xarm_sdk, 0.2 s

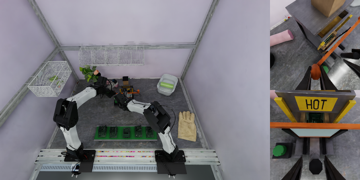R 406 9 83, 71 4 -71, 7 -100 1, 42. L 463 115 123, 46 -41 -78, -66 -75 1, 18. Camera -128 -87 884, 63 2 -77, 1 -100 -2
right.set_servo_cartesian([406.0, 8.7, 82.6, 179.3, -45.1, 4.4])
right.set_gripper_position(392)
left.set_servo_cartesian([462.6, 115.4, 123.2, 179.6, -38.3, -41.2])
left.set_gripper_position(166)

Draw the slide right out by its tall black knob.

left.set_servo_cartesian([453.2, 118.1, 148.8, 177.9, -35.8, -40.2])
left.set_gripper_position(0)
